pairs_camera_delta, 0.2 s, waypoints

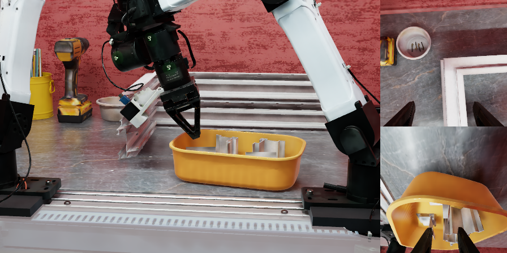R 6 5 1061, 34 92 21, 0 -23 97, 28. L -120 -197 1325, 10 69 72, 99 3 -17, 67. Camera 351, 0 -97 -24

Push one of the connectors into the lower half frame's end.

R: position x=+0 y=+0 z=+0 grip=-1 | L: position x=+0 y=+20 z=-15 rotation rx=-4.0 ry=-3.0 rz=+1.0 grip=+1
